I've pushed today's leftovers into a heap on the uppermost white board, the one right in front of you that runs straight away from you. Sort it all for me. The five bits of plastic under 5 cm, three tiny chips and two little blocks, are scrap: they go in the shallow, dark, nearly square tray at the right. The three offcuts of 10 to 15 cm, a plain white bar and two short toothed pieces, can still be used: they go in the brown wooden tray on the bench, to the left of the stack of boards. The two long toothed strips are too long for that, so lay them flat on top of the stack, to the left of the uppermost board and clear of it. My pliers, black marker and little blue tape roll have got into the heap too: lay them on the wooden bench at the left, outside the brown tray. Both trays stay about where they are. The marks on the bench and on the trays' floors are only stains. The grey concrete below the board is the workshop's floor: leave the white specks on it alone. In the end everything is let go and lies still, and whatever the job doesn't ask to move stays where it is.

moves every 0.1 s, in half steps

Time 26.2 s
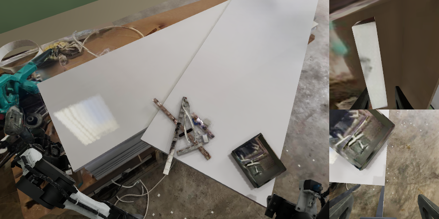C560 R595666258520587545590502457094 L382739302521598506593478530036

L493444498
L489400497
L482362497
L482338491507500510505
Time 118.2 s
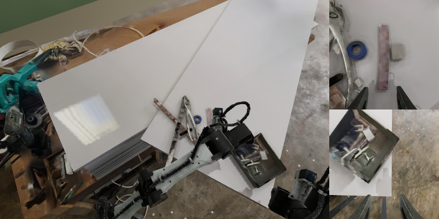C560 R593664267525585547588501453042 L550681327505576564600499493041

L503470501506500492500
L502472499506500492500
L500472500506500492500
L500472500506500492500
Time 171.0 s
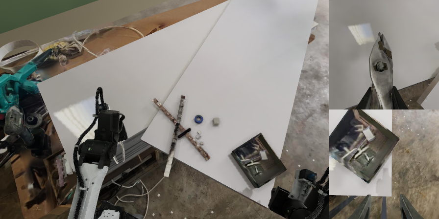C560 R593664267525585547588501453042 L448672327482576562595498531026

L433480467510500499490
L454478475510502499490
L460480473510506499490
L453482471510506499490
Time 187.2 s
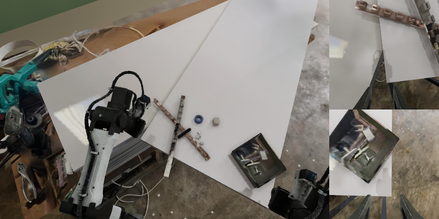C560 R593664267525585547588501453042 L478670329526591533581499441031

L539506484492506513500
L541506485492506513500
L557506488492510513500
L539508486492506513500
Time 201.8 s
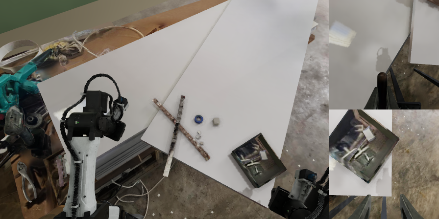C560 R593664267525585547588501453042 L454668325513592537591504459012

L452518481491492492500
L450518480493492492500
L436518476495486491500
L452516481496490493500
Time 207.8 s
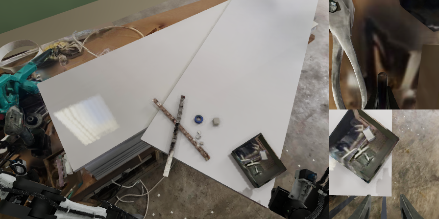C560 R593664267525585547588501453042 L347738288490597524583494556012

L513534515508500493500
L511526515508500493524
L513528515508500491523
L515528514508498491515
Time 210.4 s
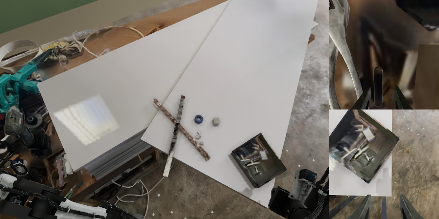C560 R593664267525585547588501453042 L349737289492596526583492556034

L549348495503498497508
L549330495503498497508
L551334495503498495505
L562348491501498489500
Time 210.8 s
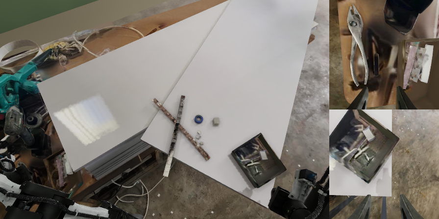C560 R593664267525585547588501453042 L351711288486595528583496556041

L572360490500502485500
L579362490500504485500
L597366501501510491500
L612370511504514499500
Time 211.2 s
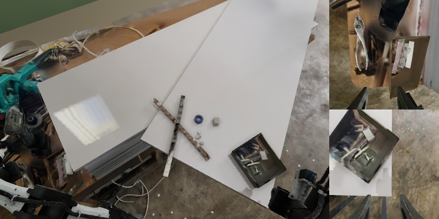C560 R593664267525585547588501453042 L358691287486595528583496555041

L622398522504518499500
L617422532504518499500
L607444533501516497500
L577472524500510494500
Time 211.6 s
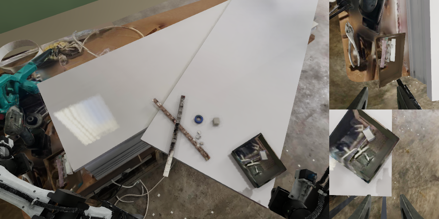C560 R593664267525585547588501453042 L373677292485594532588499547041

L577486524500508492500
L583496524497508490500
L596496533498510492500
L577492524498508494500
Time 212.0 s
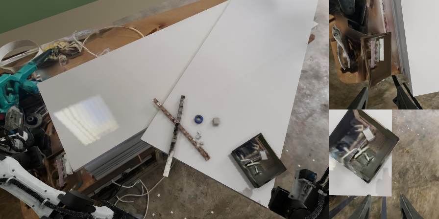C560 R593664267525585547588501453042 L384676298489594533592497540041

L574490521496506495500
L574494521494506495500
L589500529494508494500
L571500518494506495500
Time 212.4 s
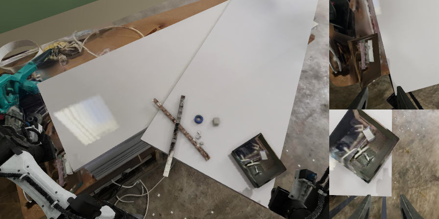C560 R593664267525585547588501453042 L395674304492594534594496534041

L567496514495504497500
L570496516493504498500
L586496526492508496500
L566498515493504498500
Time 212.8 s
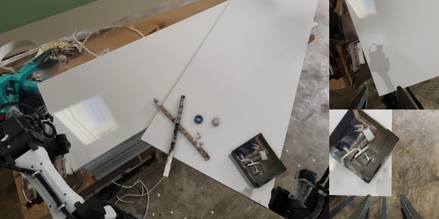C560 R593664267525585547588501453042 L406672309495594535596496527041

L564498511493504498500
L567498513494504500500
L582498522496508499500
L562498512496504499500
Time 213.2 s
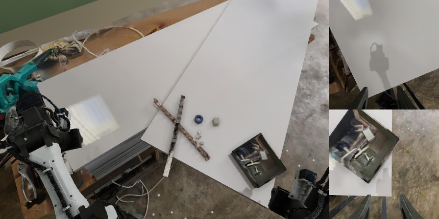C560 R593664267525585547588501453042 L417671314497594535598495520041

L558498511496502501500
L561498514496502501500
L577496524497508503500
L557496516
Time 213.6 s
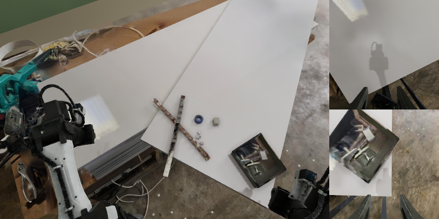C560 R593664267525585547588501453042 L429671318500594534599495514041

L555494514499502504500
L557492516499502504500
L576490522499508504500
L553490517
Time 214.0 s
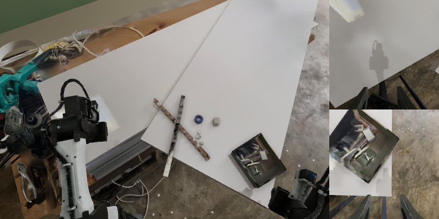C560 R593664267525585547588501453042 L440671321503594533600495507041

L551492515499502504500
L555498516497502505500
L575500518495506506500
L555502516495504504500
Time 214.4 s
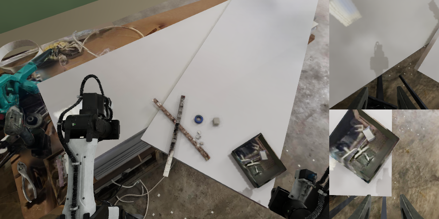C560 R593664267525585547588501453042 L452670323504594534600495500041

L552506513495502506500
L557508507495502506500
L578508507495506506500
L557506509495502506500
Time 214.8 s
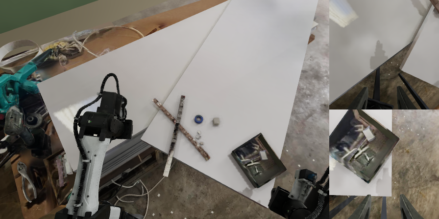C560 R593664267525585547588501453042 L463670323506594532600495494041

L554510512495500506500
L559514513496500508500
L577516511496504508500
L562514512496502508500
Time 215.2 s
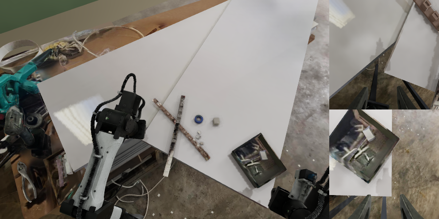C560 R593664267525585547588501453042 L475672324507595530599496489041

L559514513498500507500
L561516514499500509500
L578518513499504509500
L563516514499504509500
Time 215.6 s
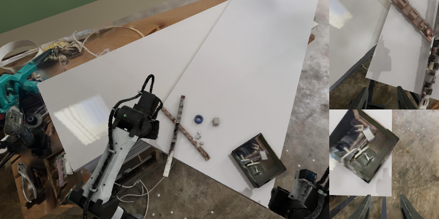C560 R593664267525585547588501453042 L486674324508596528599497484041

L562522510497502509500
L563522507497502511500
L577526505495504512500
L556526503495502512500
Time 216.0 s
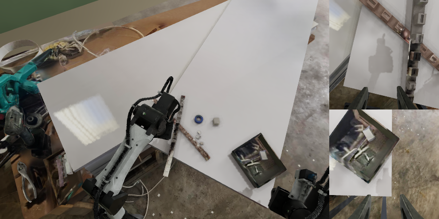C560 R593664267525585547588501453042 L499677325508596526598498479041

L551526503497500511500
L547522504499498511500
L552518507503500510500
L548522506500500508500
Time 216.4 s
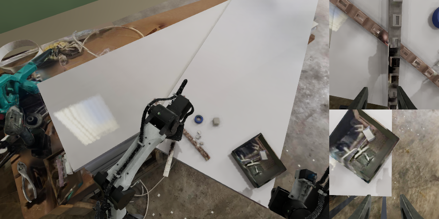C560 R593664267525585547588501453042 L508679324507596525597499476041

L536524508500498508500
L526518511502496508500
L513492508508496504500
L501468510514498498500
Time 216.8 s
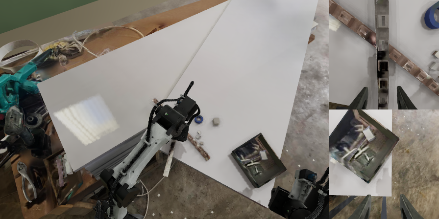C560 R593664267525585547588501453042 L512680325508596525597499476041

L497470509512498498500
L494480508511498501500
L494480508509498501500
L494480508509498501500
L494480506509498501500
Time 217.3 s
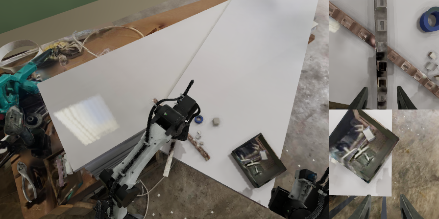C560 R593664267525585547588501453042 L512679325509596527597498476041

L494484506509498501500
L491486505507498502500
L491486505507498502500
L491486505507498502500
L493486504507498502500
L493486504507498502500
L493486504507498502500
L493486504507498502500
L493488504507498502500
L493486504507498502500
L495488504507498502500
L497494503507498502500
L499500503509498501500
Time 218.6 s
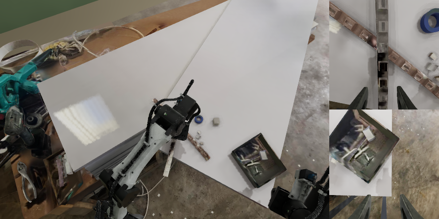C560 R593664267525585547588501453042 L512679325508596528597499476041

L502516506507496502500
L506528511505496503500
L511524513505496503500
L508518518508498500500
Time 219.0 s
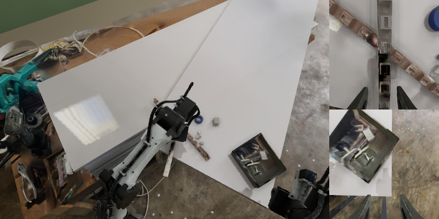C560 R593664267525585547588501453042 L511683325506596527597500477041

L505516522510498499500
L503516518510498499500
L502506518512500498500
L502500514510500499500
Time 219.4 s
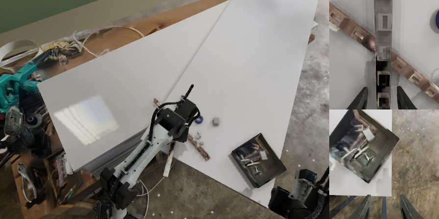C560 R593664267525585547588501453042 L512687326506596527597500477041

L501502510506500500500
L500508508
L497514505501500504500
L499516503499500504500
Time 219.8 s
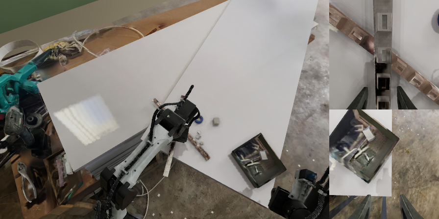C560 R593664267525585547588501453042 L512688326506596527597500477041

L501516504499500504500
L501514504
L499514504
L499514504
L499514504
L499514504
L499514504
L499514504
L502510506
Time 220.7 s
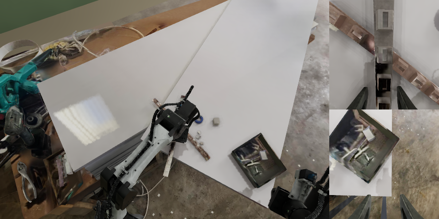C560 R593664267525585547588501453042 L512689326505596526597501477041

L502508506
L502506506
L502506506
L502506506
L502506506
L502506506
L502506506
L504508505
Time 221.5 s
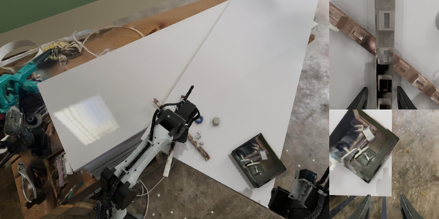C560 R593664267525585547588501453042 L512689327505596527597501478041

L503506503
L503506501
L503506501
L503506501
L503506501
L502506499
L502504499
L502506499
L502506499
L502506499
L502506499
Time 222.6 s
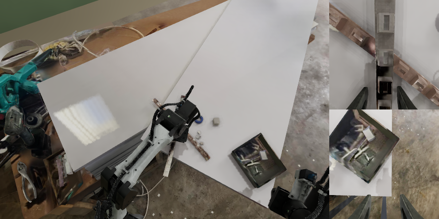C560 R593664267525585547588501453042 L512689327505596527597501478041

L502506499498500501460
L502506499498500501460
L499506498498500501480
L499504498498500501480
L499506498498502501480
L503498497497502503490
L505490496495504504490
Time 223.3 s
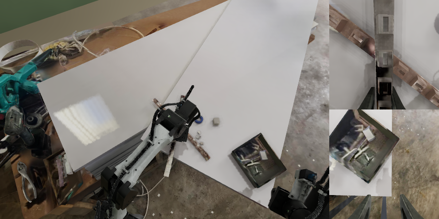C560 R593664267525585547588501453042 L512689328505596528597501478021

L502454493502504499490
L498418486510506493490
L495414483511506494490
L493426485506506498490
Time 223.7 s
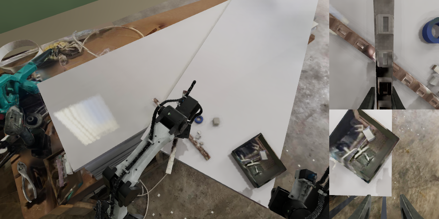C560 R593664267525585547588501453042 L514682329508594532597499477021

L491438484504504501490
L488452483503504501490
L483466480500502500490
L484466482503502497490
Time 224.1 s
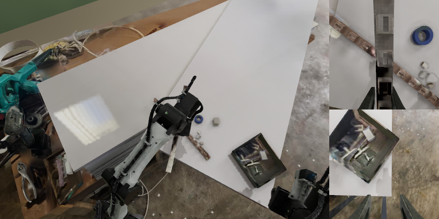C560 R593664267525585547588501453042 L514676329510593534597498477021

L486470483
L487470485
L487470485
L487470485
L487470485
L487470485
L487470485
L487474485
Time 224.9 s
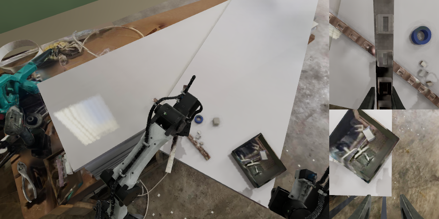C560 R593664267525585547588501453042 L514674329511593535597498477021

L490480488
L490486488
L491486490
L491486490
L491486490
L491486490
L491486490
L491486490
L491486490
L493486490
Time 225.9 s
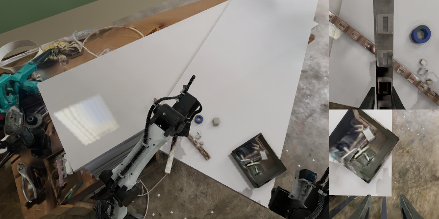C560 R593664267525585547588501453042 L513674328511593535597498477021

L495488491
L496490495
L499496498
hold
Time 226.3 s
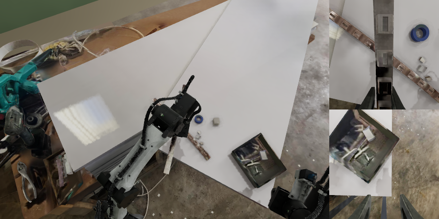C560 R593664267525585547588501453042 L512672327511593536597498476021

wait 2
L475500508
L452502513
L428504518497502499490
L421500529499504496490
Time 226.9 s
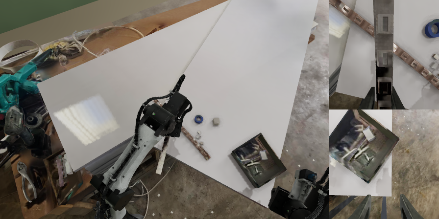C560 R593664267525585547588501453042 L503673328508594534597499477021

L425500534501510496490
L456504528501512496490
L458506528501514496490
L455506529498516494490
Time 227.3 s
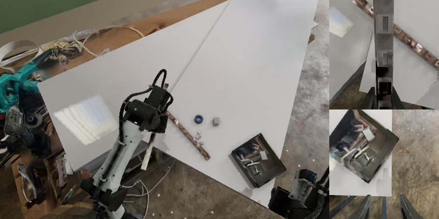C560 R593664267525585547588501453042 L491673331508594532597500475021

L439508532498516494490
L448504529501512496490
L450506522501514496490
L448504523501518496490
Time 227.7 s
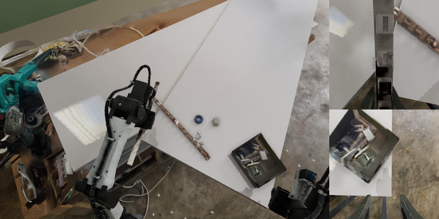C560 R593664267525585547588501453042 L480673335509595530596500472021

L437506526501518496490
L446506523501514497490
L448506523503514497490
L448508523503516497490
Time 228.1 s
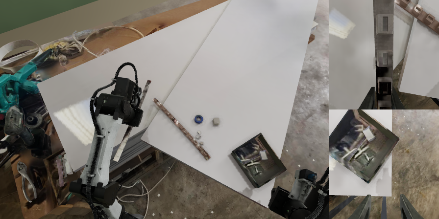C560 R593664267525585547588501453042 L468673338509595531595501469021

L438510528503518497490
L445510526503514497490
L449512531505516496490
L448514535505516496490
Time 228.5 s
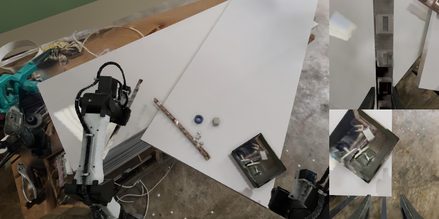C560 R593664267525585547588501453042 L457673339509595531594503465021

L438516543506518498490
L447516544506514498490
L446520548504514499490
L444524549501516497490
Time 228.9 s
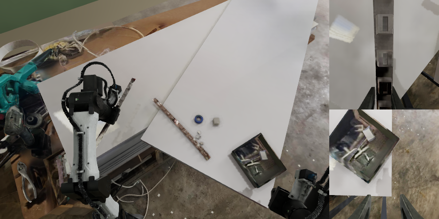C560 R593664267525585547588501453042 L446673342508594533592506461021

L430526549501514497490
L445528538499512496490
L457544530494512495490
L468556531492514494490
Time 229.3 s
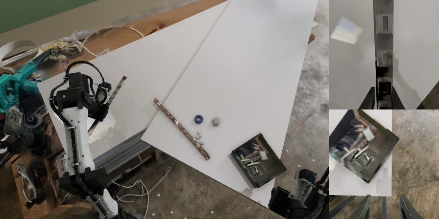C560 R593664267525585547588501453042 L435675346507594534590509458021

L461566537492514494490
L452576542492512494490
L464582532486508494490
L481582525483508493490
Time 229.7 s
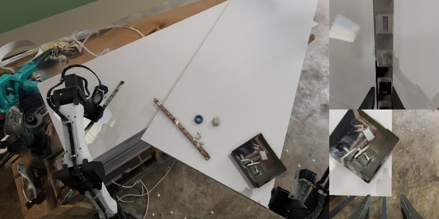C560 R593664267525585547588501453042 L428683348507596528589506454021

L495580518481506493490
L498574513481504493490
L499572509481504493490
L499568509481502493490
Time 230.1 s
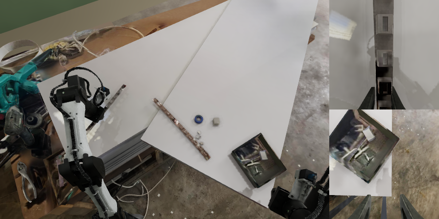C560 R593664267525585547588501453042 L428688348509597522588503452021

L500566506482502495490
L500558506484500495490
L502538506491500497490
L502522508499500496490
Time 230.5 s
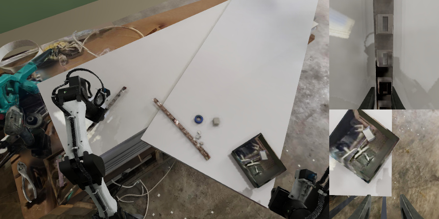C560 R593664267525585547588501453042 L428690348509598520587502452021

L502522508499500496524
L503520510499500496524
L504514511501500497520
L504512511
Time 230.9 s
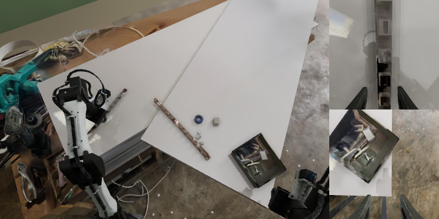C560 R593664267525585547588501453042 L428691348509598519587501452043

L501512510
L500512508
L500512508
L501512510
L501512510
L501512510
L501512510
L501512510
L502512508
L502512506
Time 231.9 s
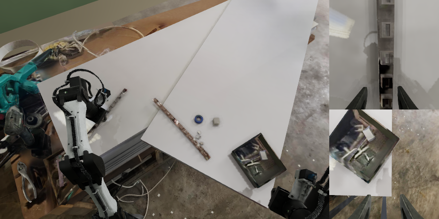C560 R593664267525585547588501453042 L427692349509598520587502452043

L503512503
L503510503
L503510503
L503508501
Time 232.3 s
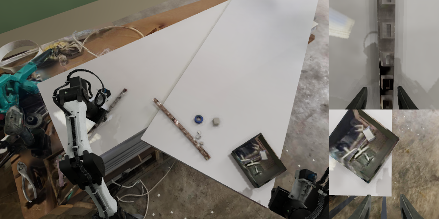C560 R593664267525585547588501453042 L427692349509598520587502452043

L503508501
L504508501
L505508503
L505508503
L503508501
L503508501
L503508501
L504486501506500498500
L503464501513500500500
L508422500525492499500
L511380496535484499500
L537374492534476496500
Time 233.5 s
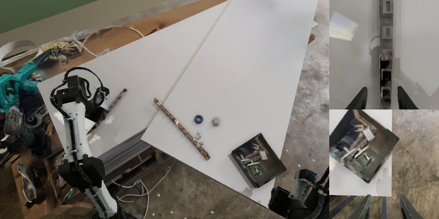C560 R593664267525585547588501453042 L428685349507596528589507454043

L562386489529470491500
L581416483519468486500
L596454485507470483500
L595478483501466483500
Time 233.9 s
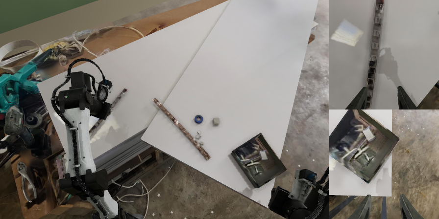C560 R593664267525585547588501453042 L440672347508592538593507465043

L590492478495462485500
L560496485497466490500
L558492490498464494500
L560492490499462496500
